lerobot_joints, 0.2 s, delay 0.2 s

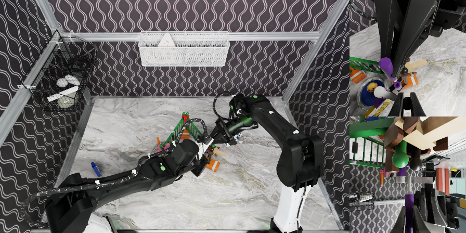R joints 16 112 99 -83 -60 82, 304 -68 210, -28 82 -51, -94 -33 -1, 10. L joints -56 84 55 -3 -7 -5, 262 -48 189, 57 -63 -53, -74 -67 0, 12. Camera -125 56 891, 63 1 -78, 0 -100 -1
{"right_j1.pos": 16.1, "right_j2.pos": 112.5, "right_j3.pos": 99.2, "right_j4.pos": -83.0, "right_j5.pos": -59.7, "right_j6.pos": 82.0, "right_grip.pos": 11, "left_j1.pos": -55.6, "left_j2.pos": 83.9, "left_j3.pos": 54.8, "left_j4.pos": -3.2, "left_j5.pos": -6.5, "left_j6.pos": -4.7, "left_grip.pos": 13}

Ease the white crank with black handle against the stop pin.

{"right_j1.pos": 16.0, "right_j2.pos": 112.4, "right_j3.pos": 97.9, "right_j4.pos": -81.2, "right_j5.pos": -60.8, "right_j6.pos": 82.2, "right_grip.pos": 0, "left_j1.pos": -55.8, "left_j2.pos": 84.0, "left_j3.pos": 54.9, "left_j4.pos": -3.5, "left_j5.pos": -7.9, "left_j6.pos": -5.1, "left_grip.pos": 0}
